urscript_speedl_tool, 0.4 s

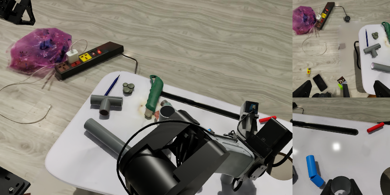R 231 754 515, 10 67 74, 98 6 -18, 27. L -313 509 712, 25 87 44, 88 -2 -47, 95. Camera 817, 0 75 66, 100 0 0

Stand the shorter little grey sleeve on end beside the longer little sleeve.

speedl(in_tool([-0.073, 0.062, -0.064, -0.09, 0.32, 0.05]), a=5) # right
rq_move(255) # right
speedl(in_tool([0.000, 0.000, 0.000, 0.00, 0.00, 0.00]), a=5) # left
rq_move(0) # left
